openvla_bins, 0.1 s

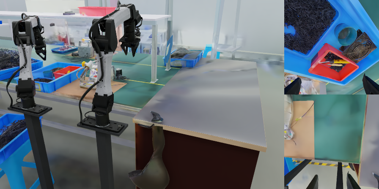R -68 -229 1262, 0 75 67, 92 27 -30, 39. L -674 -266 1551, 8 80 60, -35 -54 77, 91. Camera 556, 0 -92 -40

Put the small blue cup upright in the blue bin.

done
